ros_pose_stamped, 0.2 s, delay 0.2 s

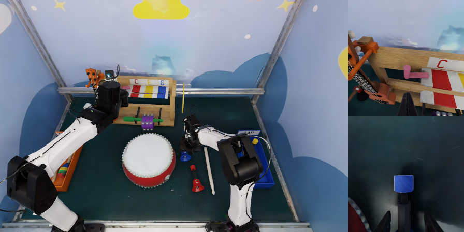R 378 -124 22, 25 27 -93, 8 -96 -26, 45. L 483 175 313, 93 11 -34, 12 -99 -1, 0. Camera -130 -60 893, 64 -1 -77, 0 -100 1
right_pose: {position: {x: 0.3782, y: -0.1244, z: 0.0220}, orientation: {x: -0.982, y: -0.021, z: -0.132, w: 0.133}}
right_gripper: {position: 0.0450}
left_pose: {position: {x: 0.4832, y: 0.1746, z: 0.3128}, orientation: {x: -0.819, y: -0.044, z: -0.571, w: 0.038}}
left_gripper: {position: 0.0000}

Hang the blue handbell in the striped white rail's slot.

right_pose: {position: {x: 0.3809, y: -0.1202, z: 0.0219}, orientation: {x: -0.981, y: -0.018, z: -0.139, w: 0.134}}
right_gripper: {position: 0.0451}
left_pose: {position: {x: 0.4834, y: 0.1745, z: 0.3125}, orientation: {x: -0.819, y: -0.043, z: -0.571, w: 0.037}}
